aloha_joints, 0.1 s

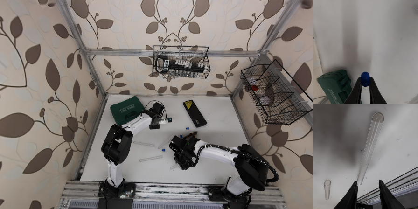R joints 54 96 56 -47 -11 109, 138 -53 45, -12 16 -98, -80 -59 1, 36. L joints -30 111 80 -37 -7 57, 404 101 89, 42 -8 -91, -91 -9 -41, 14. Camera -98 69 918, 63 3 -78, 2 -100 -1
[-0.524, 1.933, 1.405, -0.644, -0.126, 0.997, 0.15, 0.947, 1.677, 0.976, -0.825, -0.194, 1.895, 0.39]

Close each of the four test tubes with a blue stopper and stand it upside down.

[-0.524, 1.933, 1.405, -0.644, -0.126, 0.997, 0.00, 0.939, 1.686, 0.960, -0.771, -0.200, 2.005, 0.39]
